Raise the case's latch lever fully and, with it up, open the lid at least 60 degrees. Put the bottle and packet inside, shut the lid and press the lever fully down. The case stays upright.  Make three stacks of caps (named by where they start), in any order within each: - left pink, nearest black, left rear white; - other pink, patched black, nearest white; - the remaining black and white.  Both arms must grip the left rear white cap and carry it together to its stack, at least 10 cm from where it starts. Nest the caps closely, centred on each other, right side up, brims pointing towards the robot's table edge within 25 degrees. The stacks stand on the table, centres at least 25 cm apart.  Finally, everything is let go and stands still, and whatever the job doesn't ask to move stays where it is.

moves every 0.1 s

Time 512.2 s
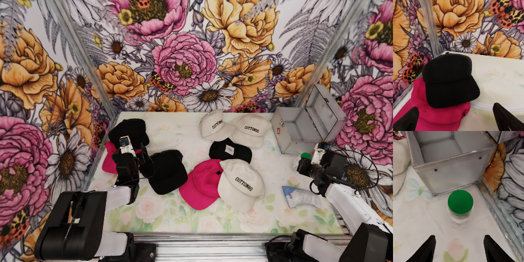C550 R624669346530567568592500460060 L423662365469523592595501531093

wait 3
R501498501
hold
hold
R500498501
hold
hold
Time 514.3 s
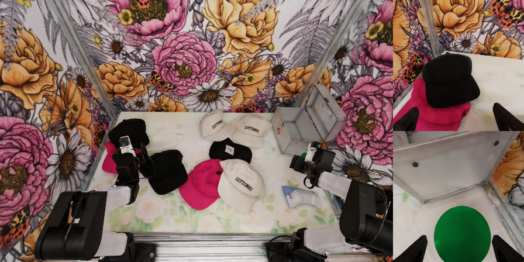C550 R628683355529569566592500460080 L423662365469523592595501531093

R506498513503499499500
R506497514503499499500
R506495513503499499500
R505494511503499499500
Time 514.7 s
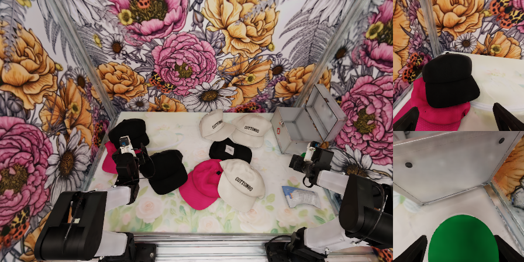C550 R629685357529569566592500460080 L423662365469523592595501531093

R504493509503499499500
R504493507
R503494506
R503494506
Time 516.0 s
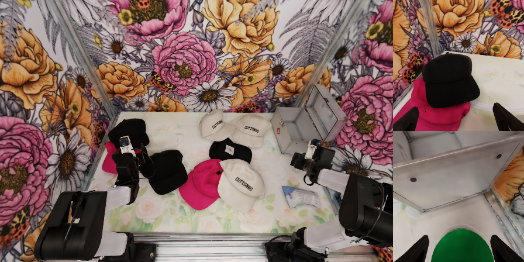C550 R630683359529567568592500461074 L423662365469523592595501531093

R500501499500501500490
R500501499500501500490
R500501499499500500490
R500501499499500500490
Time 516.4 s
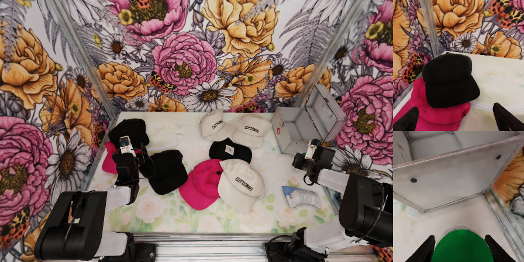C550 R630682359529567568592500461059 L423662365469523592595501531093

R499501499499500500490
R499501499499500500490
R499501499499500500490
R499501499499500500490
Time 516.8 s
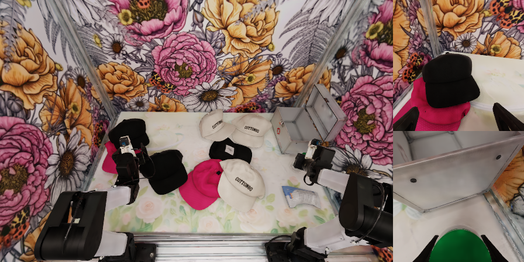C550 R630682359529567568592500461050 L423662365469523592595501531093

R500501499499500500495
R500501499499500500495
R500501499500500500495
R500501499500500500505
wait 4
R499483499
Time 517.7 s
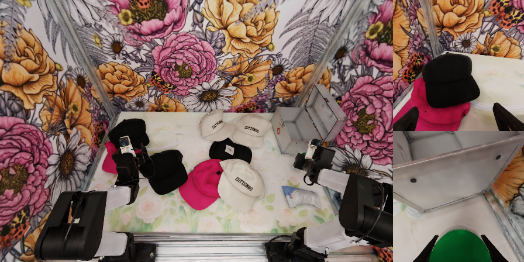C550 R630682359529567568592500461050 L423662365469523592595501531093

R499465499
R499443499
R501424503503499499500
R501418506504493499500
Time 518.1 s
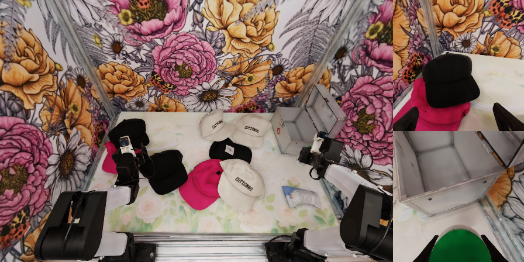C550 R630667360529567569592500461050 L423662365469523592595501531093

R499424505502488499500
R497442518500483500500
R494454532500479500500
R492474542500481501500
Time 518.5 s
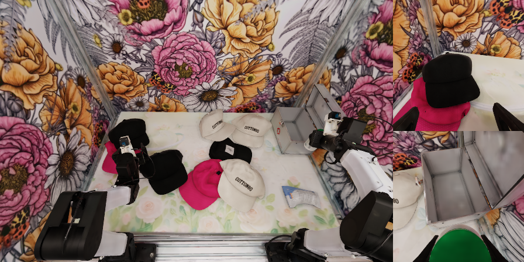C550 R631646368521564574596499473050 L423662365469523592595501531093

R493492544499484502500
R493500543499487501500
R493497531501491500500
R492492534503492500500
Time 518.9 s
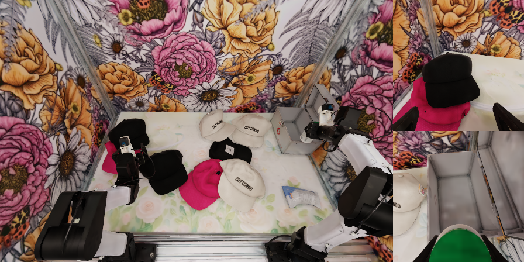C550 R632650379513568572598500482050 L423662365469523592595501531093

R494490538504493499500
R497490548505493499500
R498496549504494500500
R498500547503495500500
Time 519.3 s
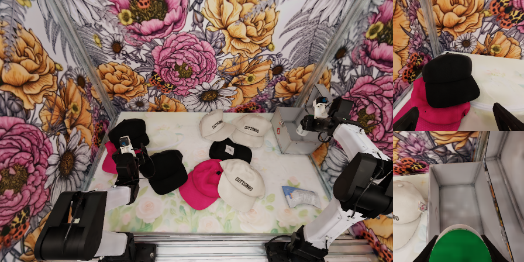C550 R633651393510568573599500486050 L423662365469523592595501531093

R499500544503496500500
R499501544503497500500
R500501544503497500500
R501501542503498500500
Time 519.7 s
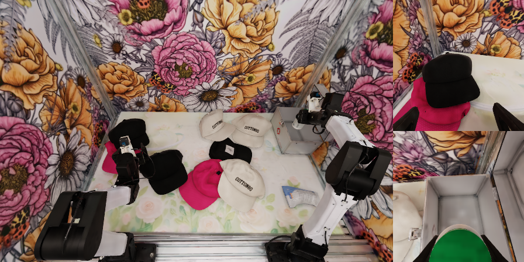C550 R634654404509568573599500488050 L423662365469523592595501531093

R502507540
R502512538
R502513534
R503518532501500500500
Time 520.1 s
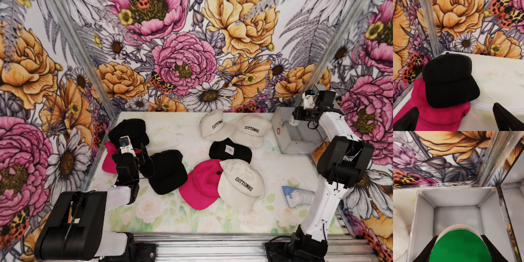C550 R636661417508568573599499490050 L423662365469523592595501531093

R503520531
R503517528
R501520523
R500519519501500501500
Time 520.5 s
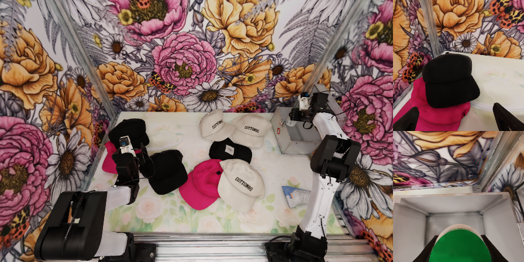C550 R638671424508569571599499489050 L423662365469523592595501531093

R499511516
R498508513504500500500
R497506509504500500500
R496506509504500500500
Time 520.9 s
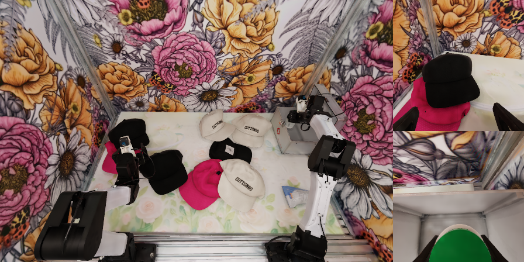C550 R639676426508570571599499489050 L423662365469523592595501531093

R496505509504500500500
R496506509504500500500
R496509508503500501500
R496510507503500501500
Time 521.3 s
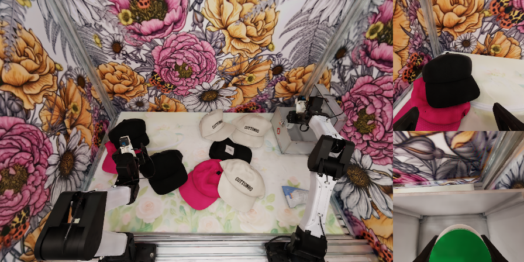C550 R638678426509569571599499489050 L423662365469523592595501531093

R497510507503500501500
R497509506503500501500
R497508507504499500500
R497505507503499500500
